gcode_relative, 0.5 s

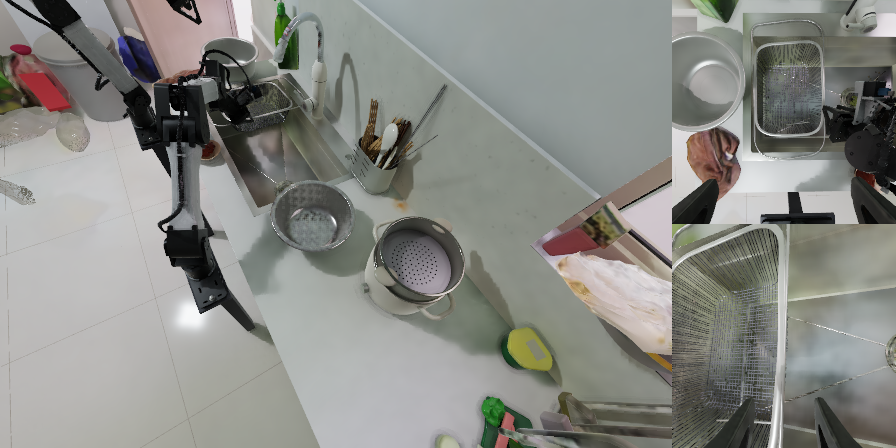R 338 209 264, 60 27 -75, 2 -94 -33, 43. L 269 349 547, 47 -2 -88, -1 -100 2, 94. Camera 101 -679 953, 35 39 -85, 85 -52 11

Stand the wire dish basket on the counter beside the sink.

T1 G91 G1 X19.8 Y13.7 Z-26.3 A0.6 B-0.1 C-0.9 S42.2
